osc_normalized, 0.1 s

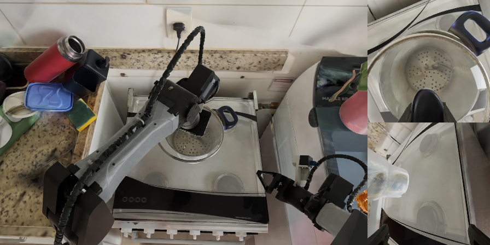R 263 -251 20, 66 53 -53, 0 -71 -71, 93. L 372 -10 161, 34 -11 -93, -35 -93 -2, 33. Camera 35 -4 779, 48 2 -88, 3 -100 -1

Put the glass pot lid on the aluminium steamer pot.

[0.000, 0.000, 0.000, 0.000, 0.000, 0.000, -1.00, 0.001, 0.002, -0.002, 0.000, 0.000, 0.000, 0.51]
